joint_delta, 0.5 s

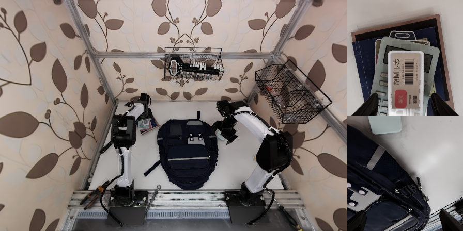R joints 16 100 87 -80 -4 64, 291 -207 151, -7 6 -100, -75 -67 1, 92. L joints -6 128 102 -42 -10 -24, 517 281 60, 37 14 -92, 34 -94 0, 66. Camera -140 68 880, 64 0 -77, 0 -100 0

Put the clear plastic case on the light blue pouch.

R500500500500500500501 L481363420480492482499
